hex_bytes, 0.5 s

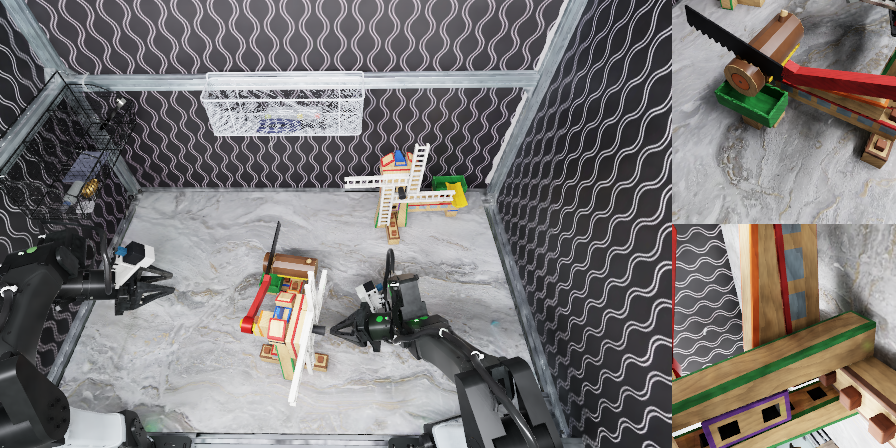R -9 802 330, -91 40 9, 38 91 -18, 0. L -356 681 382, 81 51 30, 35 0 -94, 33. Camera 914, -1 79 62, 100 1 0

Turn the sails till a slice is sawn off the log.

80B8068017F880E7FFFFB8037FC7FE806800808A6B
